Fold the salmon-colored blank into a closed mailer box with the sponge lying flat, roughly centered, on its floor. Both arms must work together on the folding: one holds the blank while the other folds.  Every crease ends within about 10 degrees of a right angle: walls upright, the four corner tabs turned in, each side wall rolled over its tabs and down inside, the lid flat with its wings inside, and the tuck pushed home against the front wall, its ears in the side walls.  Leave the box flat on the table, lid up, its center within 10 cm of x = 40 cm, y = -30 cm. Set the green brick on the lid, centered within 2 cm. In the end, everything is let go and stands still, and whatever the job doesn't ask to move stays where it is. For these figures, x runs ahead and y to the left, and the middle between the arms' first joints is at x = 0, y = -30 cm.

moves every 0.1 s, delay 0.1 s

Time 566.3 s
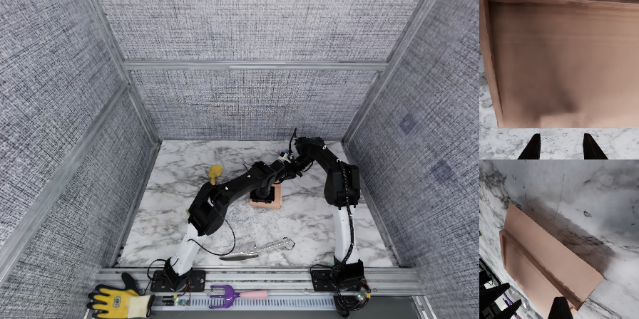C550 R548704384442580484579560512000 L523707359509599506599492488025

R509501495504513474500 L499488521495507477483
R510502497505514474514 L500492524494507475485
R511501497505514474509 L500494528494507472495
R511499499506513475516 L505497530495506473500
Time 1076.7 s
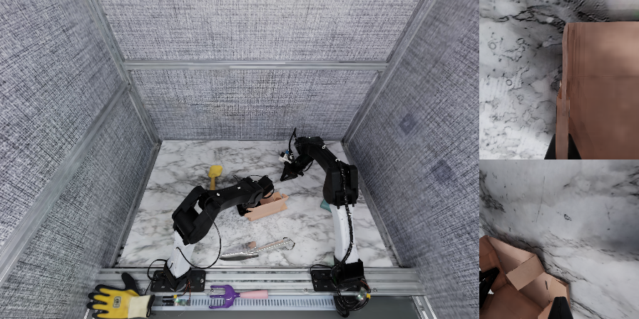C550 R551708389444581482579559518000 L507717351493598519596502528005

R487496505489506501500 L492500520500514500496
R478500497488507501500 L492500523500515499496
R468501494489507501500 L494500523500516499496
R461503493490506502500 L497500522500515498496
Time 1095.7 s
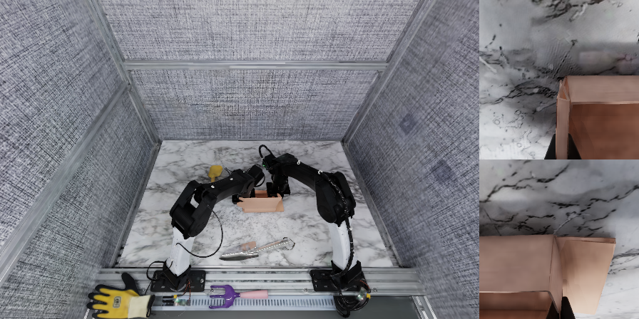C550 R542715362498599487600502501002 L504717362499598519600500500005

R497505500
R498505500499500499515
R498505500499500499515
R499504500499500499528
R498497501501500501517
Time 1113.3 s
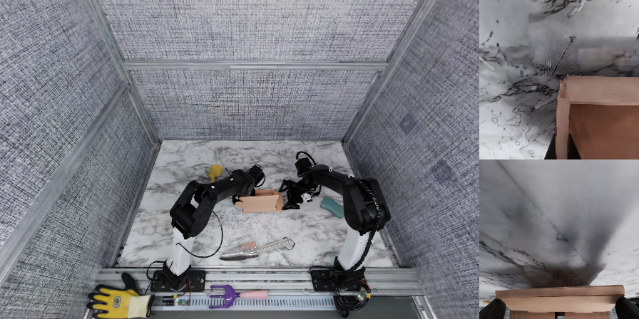C550 R549713362444583497503498400090 L504717362500598519600500500005

R491491501500500511500
R490491501500500511500
R490492501500500509500
R491493501500500508500
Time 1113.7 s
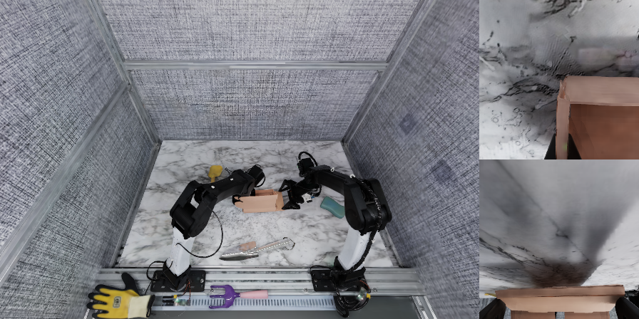C550 R548712362440580497503498400090 L504717362499598519600501500005

R492494502499500507500
R493495502499500506500
R493495502499500505500
R494496502500500504500
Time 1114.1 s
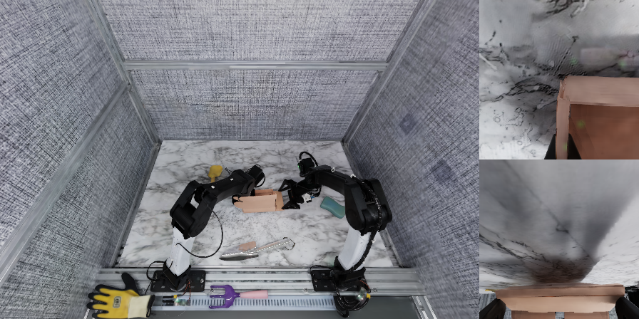C550 R548711362438578497503498400090 L503717362499598519600501500005

R495497502500501503500
R496498502
R497498502
R498499502 L502499501
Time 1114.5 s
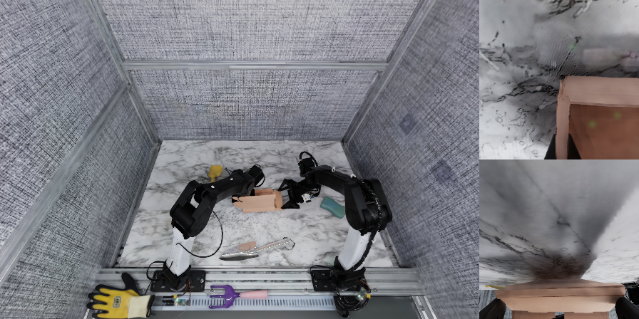C550 R547710362436577497503498400090 L503717362498598519600502500005

R498500502 L503499500
L503500500
L503499500
L502500500
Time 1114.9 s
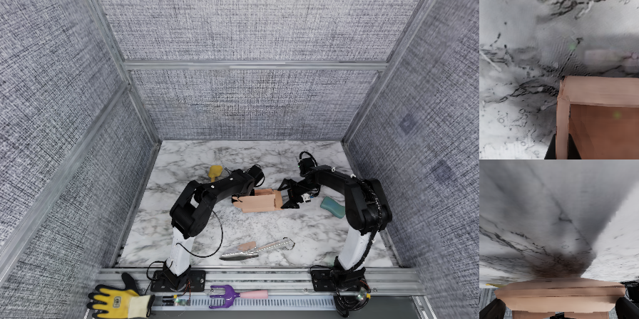C550 R547710362435576497503498400090 L503717362498598519600502500005

L502500500
L503499500500500499518
L503500500500500499518
L502500500500500499514
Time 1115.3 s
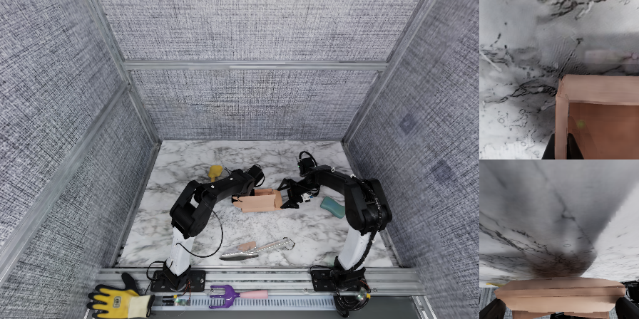C550 R546710363435576498503500400090 L503717362499598518600501500021

R504502497 L500498502
R504502496497500499500 L499498502
R504502495497500499500 L500498501
R504502495497500499500 L500498501
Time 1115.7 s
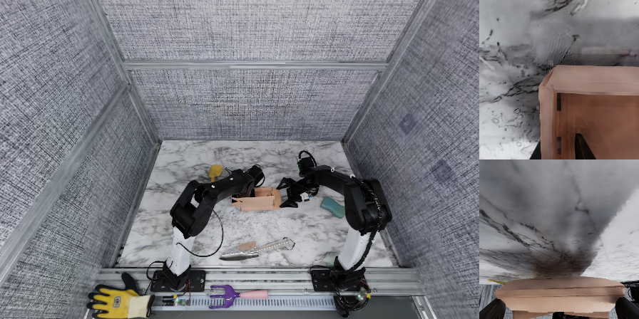C550 R546710364435576498503500400090 L503717362499598518600501500021

R503502496 L499498501
R502502497 L498487500
R501501498 L497476498
L497465495
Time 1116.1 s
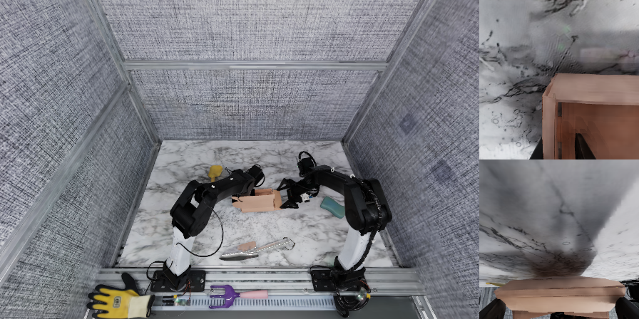C550 R546710362435576497503498400090 L504716362499598518600501500022

L497456493
L500463493501500495496
L505473495501500490500
L509486494500501487492
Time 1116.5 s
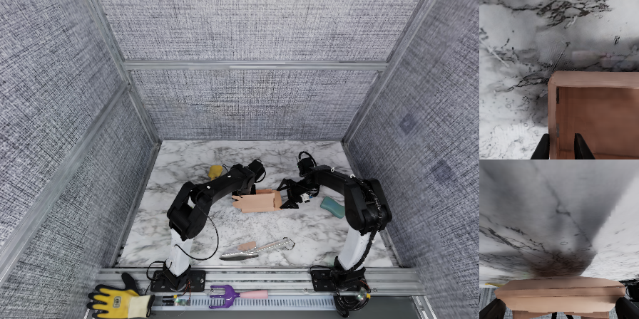C550 R546710362435576496503498400090 L505707362503598520600497500018

L512494494499501485494
L513500497499501483494
L514501501500500482500
L515501504502500481500
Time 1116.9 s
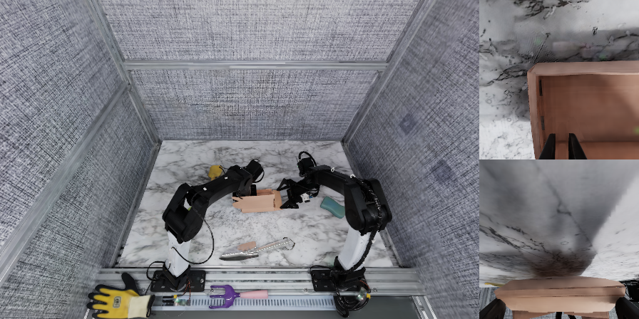C550 R546710362435576496503498400090 L508709360515597517599485500010

L518500505503500481500
L517501506503500481491
L515501507503500483491
L512500507503499485500
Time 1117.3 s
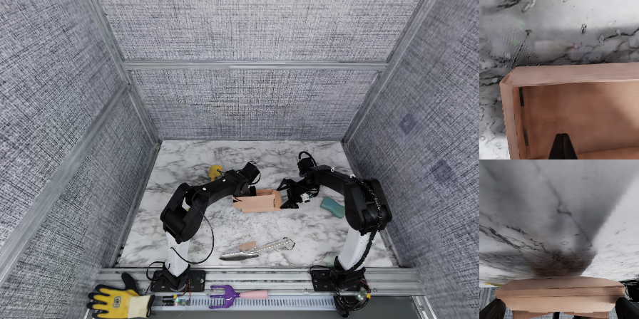C550 R546710362435576496503498400090 L511713361528595517596472500000

L511498507503499487500
L510498506503500488500
L508497505502500490500
L505498504502500492500
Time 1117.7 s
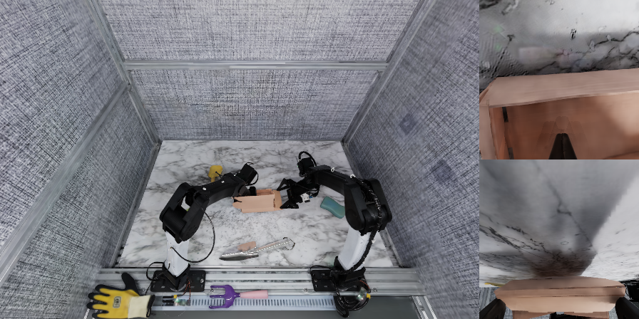C550 R546710362435576496503498400090 L514715362536592518593464500000

L503499503501500494500
L502502502501500496500
L501503501501500497500
L500504501
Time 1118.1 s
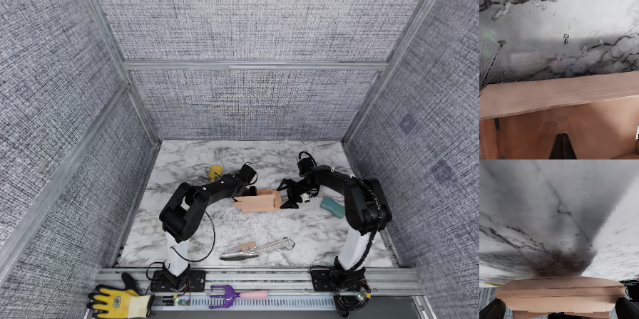C550 R546710362435576496503498400090 L515715363539590519592461499000

L500504500
L500503500
L499503500
L499503499
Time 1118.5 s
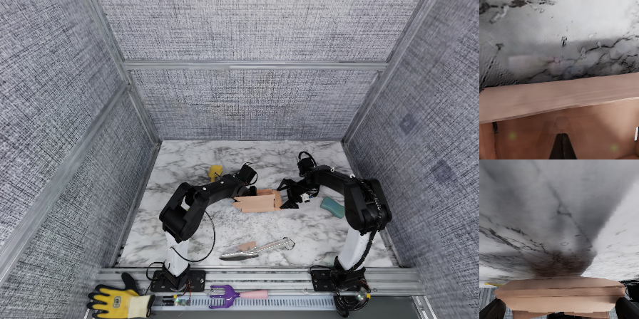C550 R546710362435576496503498400090 L515715363539590520592460499000

L499503499
L499502499
hold
hold
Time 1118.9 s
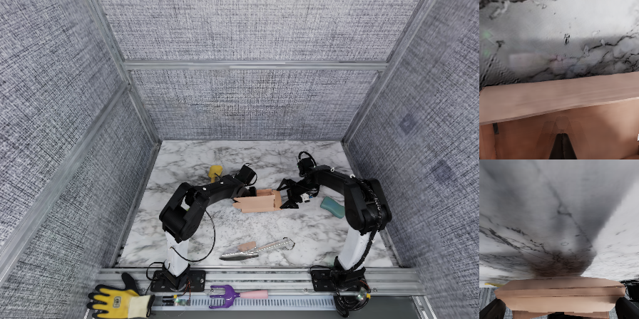C550 R546710362435576496503498400090 L515716363540590519591460499000

hold
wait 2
L500502500
L500504500
L500505500
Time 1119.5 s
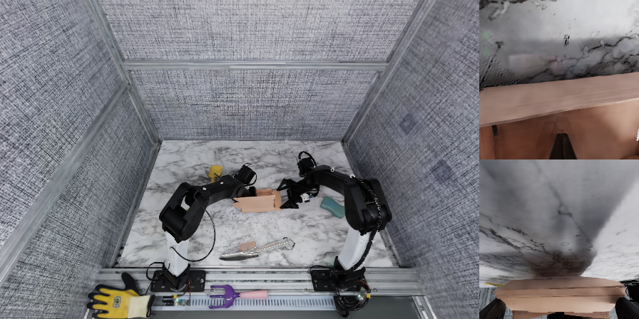C550 R546710362435576496503498400090 L515716363540589519591459499000

L501505500
L502505500
L503506500
L503507500
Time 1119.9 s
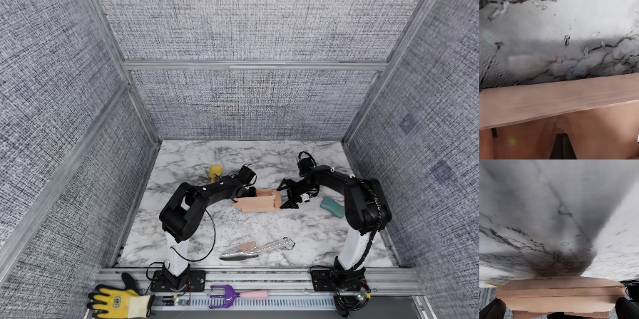C550 R546710362435576496503498400090 L515716363541589520591458499000

L504508499
L504508498
L504507498
L503506499
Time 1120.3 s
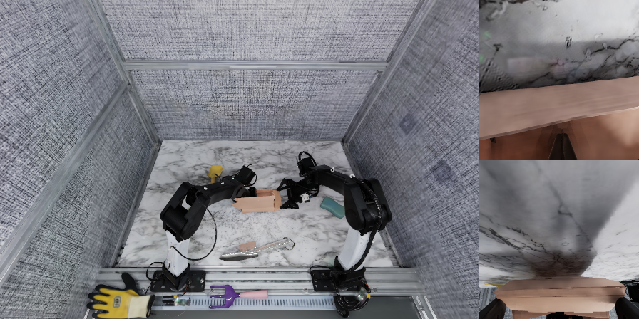C550 R546710362435576496503498400090 L515717363541589520591458500000

L503506498
L502506498
L502506497
L502506498
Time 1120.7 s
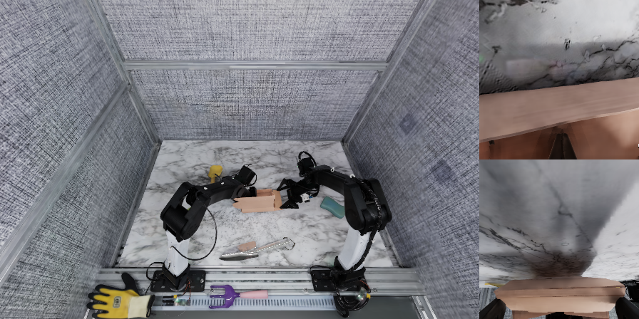C550 R546710362435576496503498400090 L515717364541589520591458500000

L501506498
L500505498
L500504498
L499503498
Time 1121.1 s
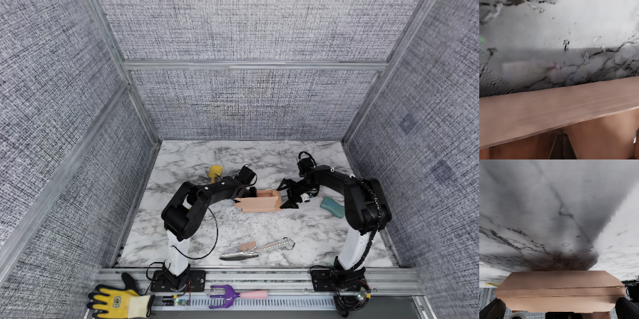C550 R546710362435576496503498400090 L516718364542589520591457500000

L499503498
L498502498
L498502497
L498502497
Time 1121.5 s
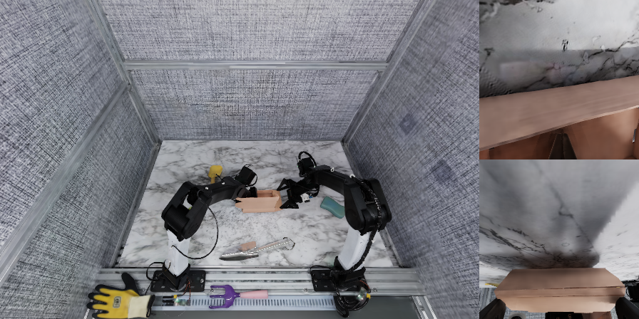C550 R546710362435576496503498400090 L516718364541589520591458500000

L498502497
L498502497
L498502497
L498502497
L498502498
R499498500 L498502498
R498497500 L498503498
R497495500500500502500 L499503498
R496494500 L499503498
R495492500 L499503498
